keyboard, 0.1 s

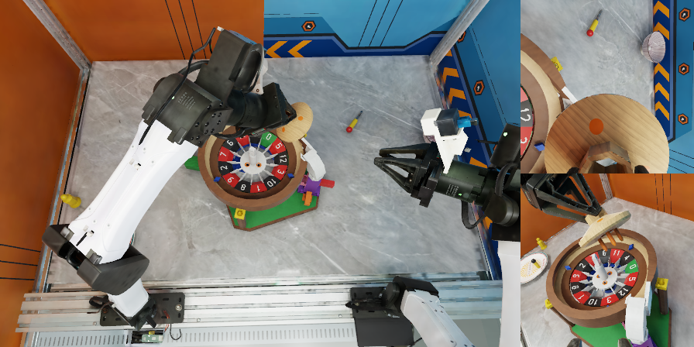R 219 489 216, -81 34 47, 57 27 78, 20. L 47 505 310, 63 71 32, 75 -66 -2, 31. Camera 837, 0 93 36, 100 0 0

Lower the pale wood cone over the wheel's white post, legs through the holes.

R> d1 s4 i1 q1 l1 L> a10 f8 s2 i2 e3 j7 x31
